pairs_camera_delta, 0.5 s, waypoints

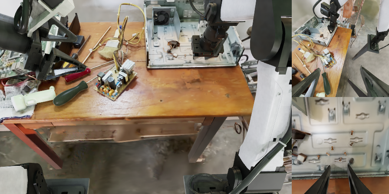R 201 -149 757, -2 29 96, 100 -1 3, 37. L -148 -95 428, 76 13 64, 34 76 -55, 91. Camera 548, 2 -58 -81

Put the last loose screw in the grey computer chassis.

R: position x=-4 y=-6 z=-135 rotation rx=-0.1 ry=-0.3 rz=+0.0 grip=+54 | L: position x=+0 y=+0 z=+0 rotation rx=+0.0 ry=+0.1 rz=+0.0 grip=+1
